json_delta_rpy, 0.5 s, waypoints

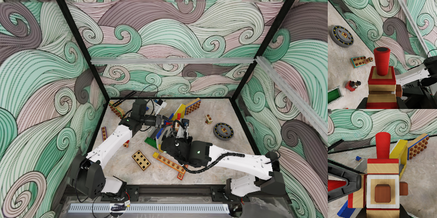R 237 -12 286, 91 6 -40, -1 -98 -18, 30. L 272 18 308, 0 -98 -20, -57 -16 80, 31. Camera -116 52 876, 65 1 -76, 0 -100 -1

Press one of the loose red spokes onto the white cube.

{"right": {"position": {"x": -0.1, "y": 0.3, "z": 0.6}, "rotation": {"roll": 0.4, "pitch": 0.0, "yaw": 0.0}, "grip": 0.00}, "left": {"position": {"x": 0.5, "y": -2.5, "z": -0.6}, "rotation": {"roll": -0.2, "pitch": 0.1, "yaw": -0.3}, "grip": 0.56}}
